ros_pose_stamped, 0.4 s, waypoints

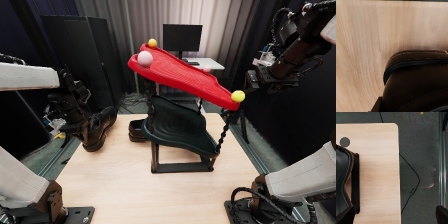R 280 -362 297, 46 -2 -89, -1 -100 2, 94. L 239 304 105, -10 -11 -99, 99 4 -10, 22. Camera -120 -8 487, 82 -4 -58, -4 -100 2
right_pose: {position: {x: 0.2799, y: -0.3615, z: 0.2969}, orientation: {x: 0.971, y: -0.001, z: 0.237, w: 0.011}}
right_gripper: {position: 0.0940}
left_pose: {position: {x: 0.2388, y: 0.3041, z: 0.1051}, orientation: {x: 0.690, y: 0.720, z: -0.075, w: 0.003}}
left_gripper: {position: 0.0216}

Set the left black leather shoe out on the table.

right_pose: {position: {x: 0.2799, y: -0.3615, z: 0.2970}, orientation: {x: 0.971, y: -0.001, z: 0.237, w: 0.011}}
left_pose: {position: {x: 0.2380, y: 0.3097, z: 0.0931}, orientation: {x: 0.680, y: 0.729, z: -0.074, w: -0.032}}
left_gripper: {position: 0.0000}
